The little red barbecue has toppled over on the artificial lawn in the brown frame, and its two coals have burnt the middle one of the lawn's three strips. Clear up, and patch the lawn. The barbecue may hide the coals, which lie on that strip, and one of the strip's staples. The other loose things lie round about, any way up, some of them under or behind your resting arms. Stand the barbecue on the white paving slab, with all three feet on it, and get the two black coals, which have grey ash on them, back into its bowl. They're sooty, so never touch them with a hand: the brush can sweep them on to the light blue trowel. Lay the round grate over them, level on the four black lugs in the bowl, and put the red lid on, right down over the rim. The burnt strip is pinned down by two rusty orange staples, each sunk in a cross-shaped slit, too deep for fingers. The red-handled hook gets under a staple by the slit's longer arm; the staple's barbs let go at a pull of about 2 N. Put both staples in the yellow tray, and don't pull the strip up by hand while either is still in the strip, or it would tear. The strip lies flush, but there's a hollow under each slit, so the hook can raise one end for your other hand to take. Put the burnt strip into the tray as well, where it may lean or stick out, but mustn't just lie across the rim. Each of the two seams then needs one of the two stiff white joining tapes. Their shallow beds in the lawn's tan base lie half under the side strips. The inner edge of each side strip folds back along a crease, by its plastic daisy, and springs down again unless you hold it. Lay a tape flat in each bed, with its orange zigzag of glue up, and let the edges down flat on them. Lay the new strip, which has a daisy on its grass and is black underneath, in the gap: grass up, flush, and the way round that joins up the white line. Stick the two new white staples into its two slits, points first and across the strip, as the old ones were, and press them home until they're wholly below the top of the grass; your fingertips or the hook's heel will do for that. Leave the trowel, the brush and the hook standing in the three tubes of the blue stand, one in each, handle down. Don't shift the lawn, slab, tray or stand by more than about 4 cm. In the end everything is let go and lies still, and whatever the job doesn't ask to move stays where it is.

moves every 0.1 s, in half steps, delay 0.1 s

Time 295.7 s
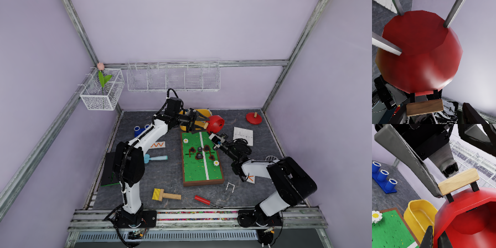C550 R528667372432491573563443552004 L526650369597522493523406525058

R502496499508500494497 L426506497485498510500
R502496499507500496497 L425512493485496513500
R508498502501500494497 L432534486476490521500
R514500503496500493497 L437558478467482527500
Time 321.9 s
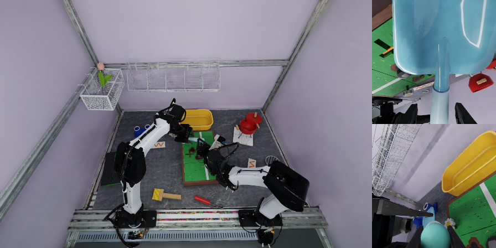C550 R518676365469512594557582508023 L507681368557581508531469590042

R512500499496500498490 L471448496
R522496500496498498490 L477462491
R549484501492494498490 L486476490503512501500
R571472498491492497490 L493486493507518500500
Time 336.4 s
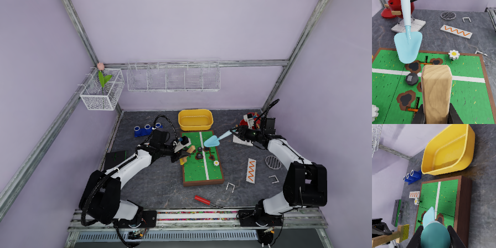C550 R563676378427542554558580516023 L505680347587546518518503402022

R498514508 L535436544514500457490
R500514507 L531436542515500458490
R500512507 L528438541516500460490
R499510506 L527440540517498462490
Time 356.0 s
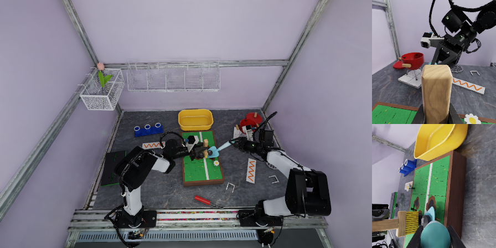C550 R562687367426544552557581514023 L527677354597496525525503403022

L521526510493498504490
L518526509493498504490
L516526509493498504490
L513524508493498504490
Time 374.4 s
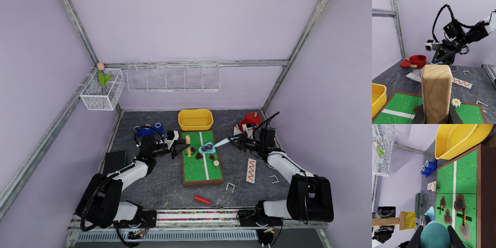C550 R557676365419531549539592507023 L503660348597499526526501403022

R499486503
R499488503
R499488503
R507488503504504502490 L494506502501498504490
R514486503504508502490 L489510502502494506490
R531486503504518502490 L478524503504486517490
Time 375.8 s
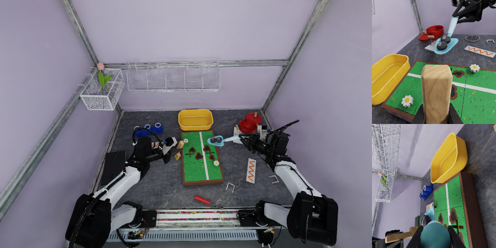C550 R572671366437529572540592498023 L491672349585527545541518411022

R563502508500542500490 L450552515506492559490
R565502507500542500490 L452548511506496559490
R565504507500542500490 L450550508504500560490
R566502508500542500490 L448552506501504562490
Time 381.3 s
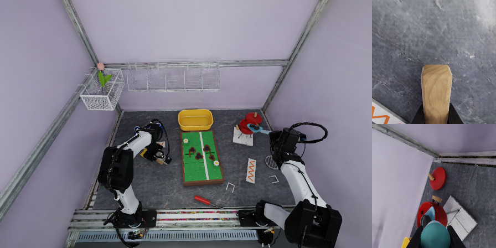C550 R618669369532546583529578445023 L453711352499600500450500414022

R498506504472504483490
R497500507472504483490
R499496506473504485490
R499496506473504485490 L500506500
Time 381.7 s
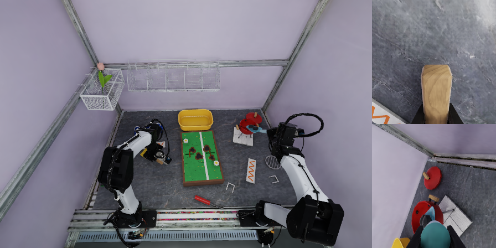C550 R617668371534553578534570437023 L453711352499600500450500414022

R499498506474504484490 L500512500
R496502508472504483490 L500520500
R496506508472504483490 L500528500
R496506508472504483490 L500532500
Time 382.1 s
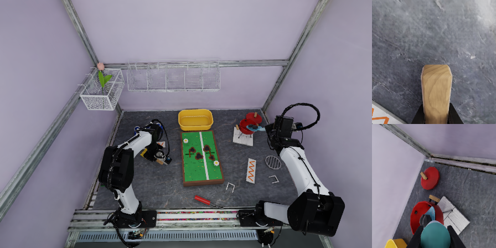C550 R615665374537557573538562432023 L453712352499600500450500414022

R496508505472504483490 L501536497
R496510505469504482490 L501536497
R496510505469504482490 L500534500
R496510505469504482490 L500530500
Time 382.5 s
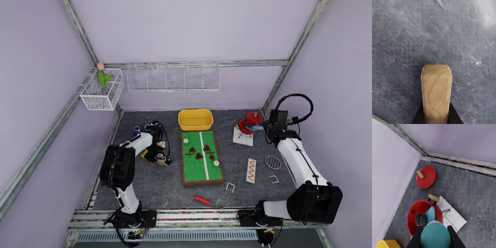C550 R613663377540562567542553426023 L453716352499600500450499414022

R496510501468504481490 L500526500
R496508501466504482490 L500518500
R496506501466504482490 L501514497
R495504506469504482490 L501512497
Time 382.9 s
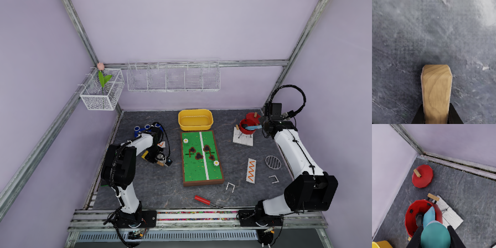C550 R611661381544566561545543421023 L453718353499600500450500414022

R493502507470504481490 L499512496
R494504509474502484490 L498510494
R496504508481502486490 L500510493
R498506504485502488490 L500510493
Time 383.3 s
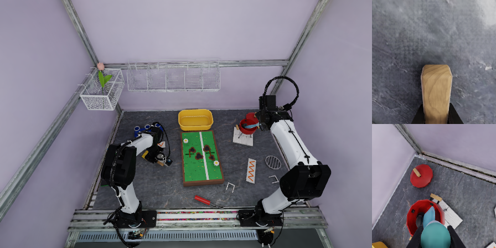C550 R609659385546569556547534419023 L453718353499600501450500414022

R499506503488502489490 L500510493
R499506506489502491490 L500510493
R500506507490502490490 L500510493
R498506508492502491490 L498508494
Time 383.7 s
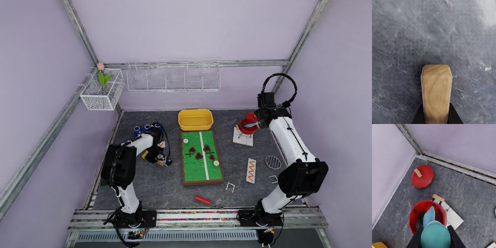C550 R608657387547569555548533418023 L453719352499600500450500414022

R498508508492500491490 L501504497
R498510504492500491490
R500512500490502492490
R501514497490502492490
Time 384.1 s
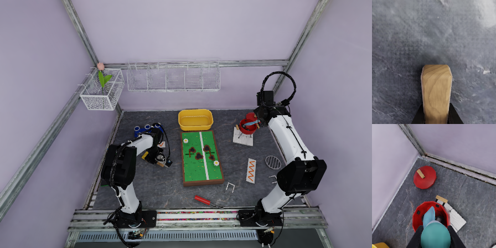C550 R607656388547568556548533419023 L453720352499600500450500414022

R503514498490502492490
R504516495490502492490
R504516495490502492490
R504516495490502492490
R504516495490502492490
R504516495490502492490
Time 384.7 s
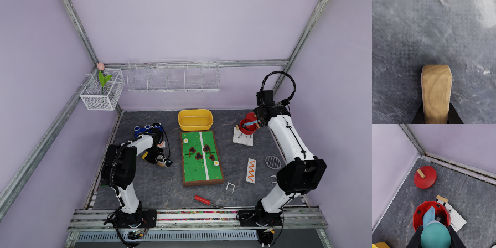C550 R607656389547568556548533419023 L453720352499600500450500414022

R502514496493502493490
R501508497495502496490
hold
hold
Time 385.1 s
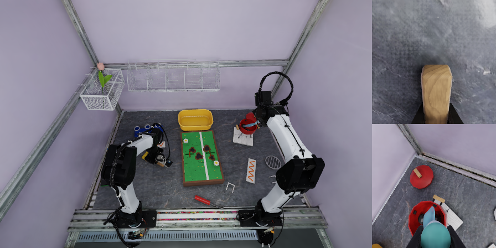C550 R607658388549569553549529418023 L453720352499600500450500414022

hold
hold
hold
hold
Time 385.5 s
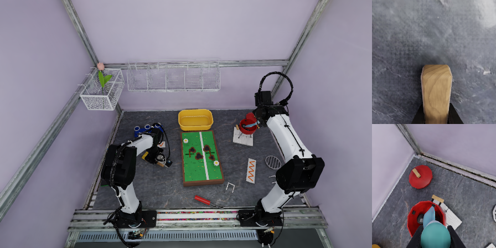C550 R608658388549569553549528417023 L453720352499600500450500414022

hold
R500488500 L498498501500500500526
R500478500 L498498501500500500526
R500458500 L501498502500500500522
R501448497
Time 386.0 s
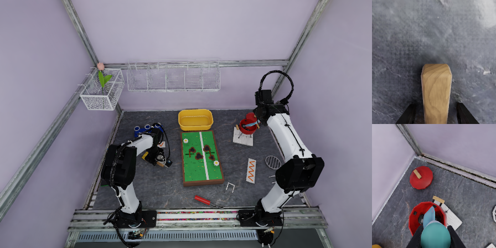C550 R608655389550569553549528417023 L453720352499600500450500414046

R501444494
R500450490
R501464487493500500490 L500488500
R500476486490500500490 L500478500
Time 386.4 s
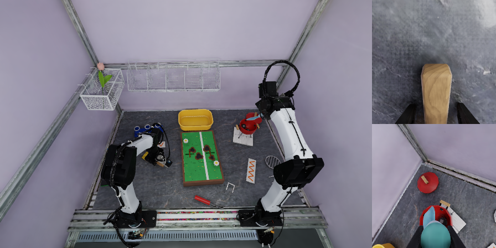C550 R608644390550567555549532418023 L453720352499600500450500414046

R500490486490500500490 L500460500
R499496488490500500490 L499442503
R500504490493500500490 L501434504
R500508493 L501436502
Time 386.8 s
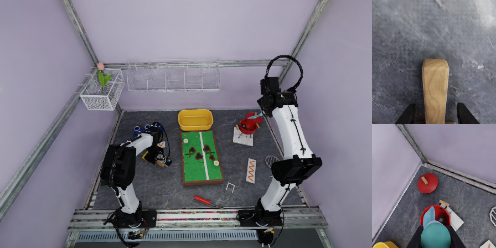C550 R608640389550568554549530418023 L453716352499600500450499414046

R499508496 L499452496
R501508497 L499464491
R501508497 L500476493498488501500
R501508497 L501480497500476500500
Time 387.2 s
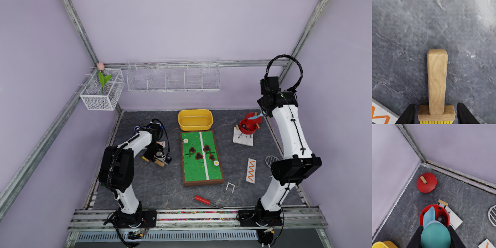C550 R608640389550568553549529418023 L453711352499600500450499414046

R501506497 L501480502502444499500
R501506497 L499482503503416498500
R501506497 L501482504503388498500
R501506497 L502482503503372498500
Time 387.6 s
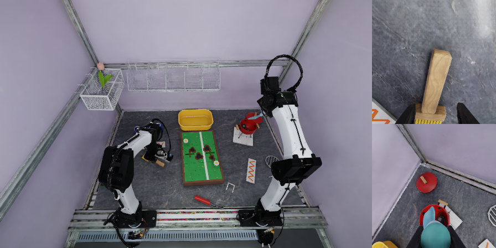C550 R608640388550568553549529417023 L453711351499600499473498404046

R499506498 L503482505503362498500
R501506497 L503482505505358497500
R501506497 L502482506505354497500
R501506497 L503482508505354497500
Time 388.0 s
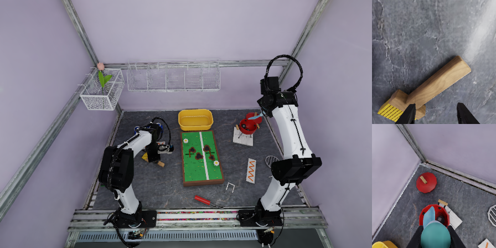C550 R608640388550568553549529417023 L453711351499600498535499406046

R499506498 L503482508505352497500
R499506498 L503484508505352497500
R501506497 L504484507505352497500
R501506497 L503484508505352497500
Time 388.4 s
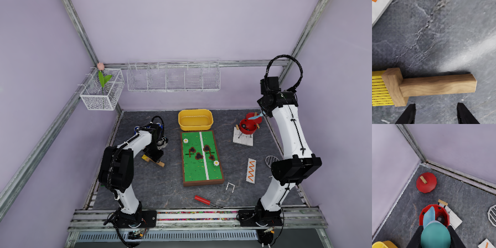C550 R608640388550568553549529417023 L453711351499600498586500449046

R499506498 L503484508507354496500
R501506497 L503484508508354497500
R501506497 L503484508506364498500
R499506498 L502484506506372498500
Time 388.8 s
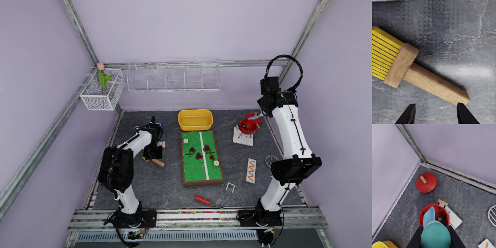C550 R608640388550568553549529417023 L454710351499600498599501515046

R499506498 L502486506506388498500
R499506498 L502486506506400498500
R499506498 L502486506506418498500
R501506497 L502486506506432498500
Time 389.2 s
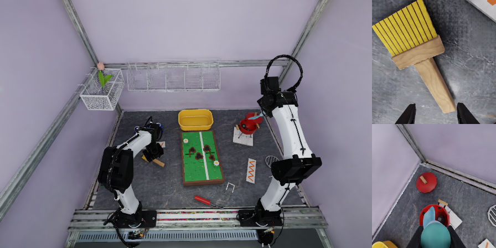C550 R608640388550568553549529417023 L454710351500600499578501562046

R501506497 L500488507506450498500
R501506497 L502488506506462498500
R499506498 L491482511506472498500
R501506497 L484478516506478498500
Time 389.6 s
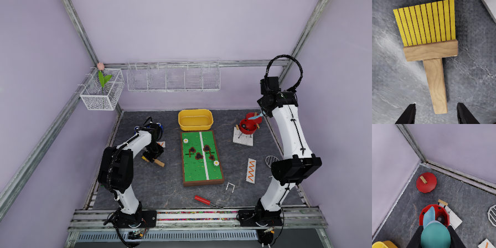C550 R608640388550569553549529417023 L454710352500600499561501579046

R499504498 L482476517506484498500
R499504498 L481474518504486499500
L484474516504490499500
L483476514503490501500
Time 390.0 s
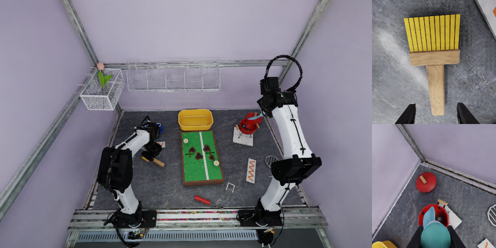C550 R608641388550569553549528417023 L452709353500600500556500583046

L482478512502490499500
L483480511502490499500
L485482510502492499500
L486484507500492500500
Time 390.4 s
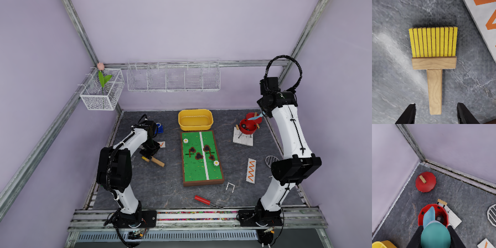C550 R608641388550569553549528417023 L449707355501600501553499585046

L490486507500494500500
L492488506
L493492504
L495494503
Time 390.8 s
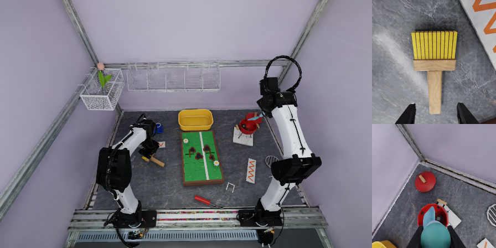C550 R608641388550569552549528417023 L448706355501600501551499586046

L495494503
L495494503
L495494503
L495494503
L495494503
L496494505
L498494504
hold
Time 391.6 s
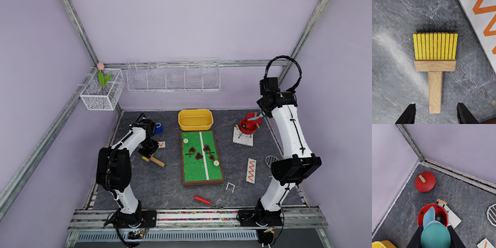C550 R608641388550569552549528417023 L448705356501600501550499586046

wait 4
L498512501
L498526501
L497544502
L497558502
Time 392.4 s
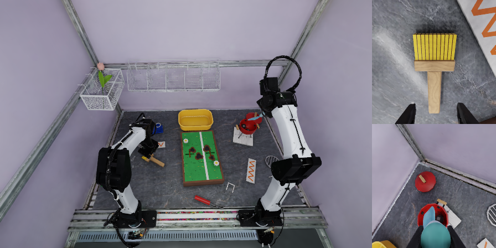C550 R608641388550569552549528417023 L448705356501600502550498587046

L497558499
L499552503
L498544504
L499538503
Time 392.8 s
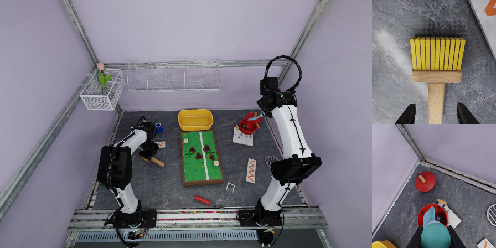C550 R608641388550569552549528417023 L447712356501600501550499587046

L498538501
L499536498
L499536498
L499536496
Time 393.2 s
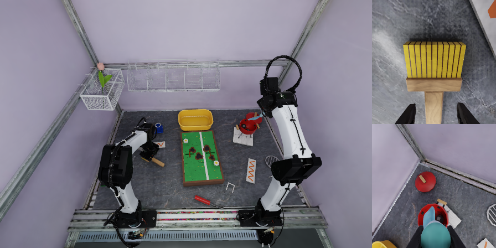C550 R608641388550569553549528417023 L447715356501600502549498587046

L498534497
L499534496
L499528496
L498524494
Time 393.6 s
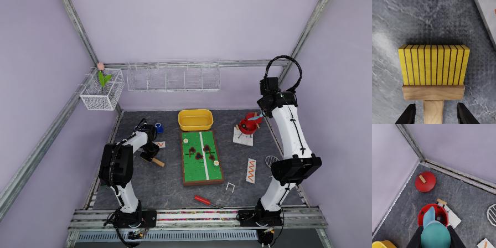C550 R608641388550569553549528417023 L447717357501600502549498587046

L498520494
L498518494
L499518491
L499518491
L499518491
L499518491
L499518491
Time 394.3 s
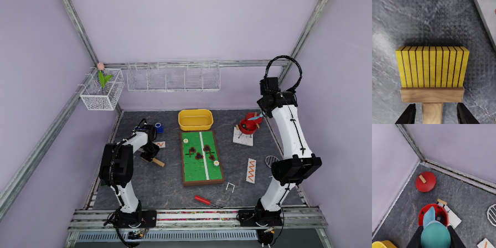C550 R608641388550569553549528417023 L447718357501600502549497587046

L498516494
L499510496
L500504500
hold
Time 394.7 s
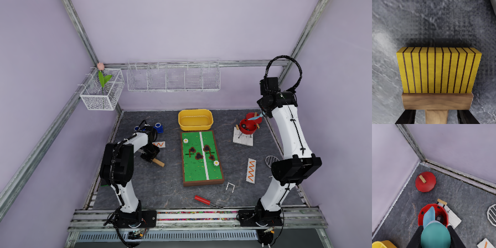C550 R608641388550569553549528417023 L447720356501600501549499587046

L500502500501500502460
L500502500501500502460
L500502500500502500473
L499502498500502500479
